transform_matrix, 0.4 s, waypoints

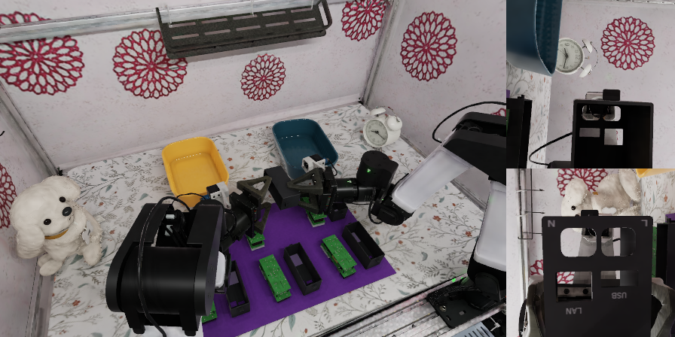R 309 -3 142, 32 95 -1, -2 0 -100, 42. L 329 52 136, 48 -87 -3, 3 -1 100, 84. Camera -80 239 651, 67 -25 -69, -36 -93 0
right matrix: 0.947 -0.015 0.321 0.309 -0.321 -0.003 0.947 -0.003 -0.013 -1.000 -0.007 0.142; gripper: 0.042
left matrix: 0.875 0.033 0.484 0.329 0.484 -0.014 -0.875 0.052 -0.022 0.999 -0.029 0.136; gripper: 0.084

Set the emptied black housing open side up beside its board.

right matrix: 0.947 -0.016 0.321 0.309 -0.321 -0.003 0.947 -0.003 -0.014 -1.000 -0.008 0.141; gripper: 0.000
left matrix: 0.876 0.040 0.481 0.341 0.482 -0.021 -0.876 0.022 -0.025 0.999 -0.038 0.135; gripper: 0.044
